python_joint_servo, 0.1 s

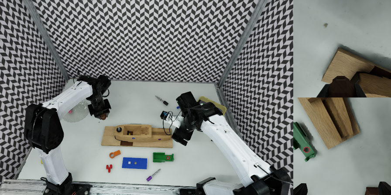R joints 23 73 69 -69 0 -41, 237 -201 176, 24 10 -97, 88 -44 17, 91. L joints -18 108 94 -76 1 -46, 337 192 122, -2 -1 -100, 47 -88 0, 30. Camera -110 -51 817, 65 2 -76, 4 -100 1
right.servo_j([0.404, 1.274, 1.196, -1.211, 0.000, -0.720])
right.gripper.move(0.091)
left.servo_j([-0.316, 1.890, 1.643, -1.326, 0.014, -0.804])
left.gripper.move(0.030)

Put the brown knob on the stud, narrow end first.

right.gripper.move(0.092)
left.servo_j([-0.421, 1.855, 1.670, -1.362, 0.005, -1.024])
left.gripper.move(0.000)
